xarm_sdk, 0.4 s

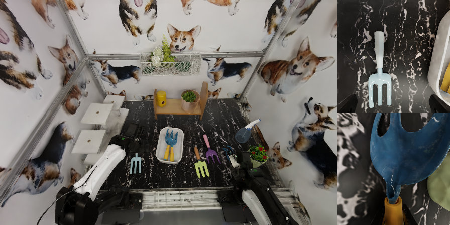R 147 -362 22, 37 -33 -87, 24 -87 43, 21. L 244 232 144, 38 -2 -92, 4 -100 3, 89. Camera -114 66 872, 64 -2 -76, -3 -100 0
right.set_servo_cartesian([147.2, -361.7, 21.7, 153.4, -13.9, 22.2])
right.set_gripper_position(200)
left.set_servo_cartesian([243.6, 232.3, 144.4, 178.0, -22.4, 2.9])
left.set_gripper_position(847)

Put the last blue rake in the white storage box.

right.set_servo_cartesian([146.5, -347.1, 78.4, 153.7, -14.6, 21.5])
right.set_gripper_position(0)
left.set_servo_cartesian([238.0, 272.3, 141.2, 180.2, -24.0, 0.1])
left.set_gripper_position(848)
